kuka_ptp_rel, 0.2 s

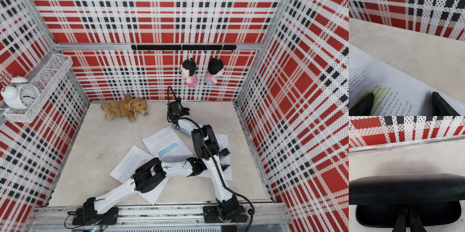R joints 24 144 115 -15 25 23, 610 -100 41, 76 -11 -65, -14 -99 0, 7. L joints -68 159 122 12 -1 1, 275 -359 13, 35 -83 -43, -92 -39 0, 80. Camera -112 -52 899, 63 -2 -78, -2 -100 1

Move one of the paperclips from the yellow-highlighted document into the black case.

R: PTP_REL {A1 -0.06, A2 0.02, A3 -0.10, A4 0.35, A5 -0.06, A6 -0.08}
R: GRIP(24.6)
L: PTP_REL {A1 0.00, A2 0.07, A3 0.01, A4 0.06, A5 0.00, A6 0.00}
L: GRIP(80.5)
